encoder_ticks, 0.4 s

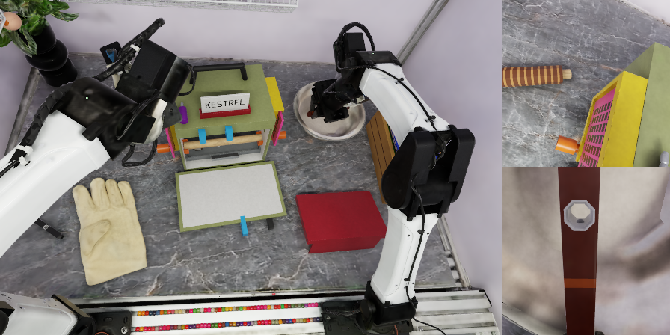R joints 5 128 114 -60 -10 80, 494 -232 92, 24 19 -95, -92 -25 -29, 12. L joints -34 91 91 -56 -30 -52, 373 155 252, 66 15 -73, 39 -90 17, 38. Camera 12 22 734, 44 -10 -89, -5 -99 9
2105,3501,3343,1364,1934,2955,12,1656,3087,3081,1411,1703,1454,38

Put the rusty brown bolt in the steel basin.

2094,3568,3407,1319,1934,2953,0,1656,3087,3081,1411,1703,1454,38
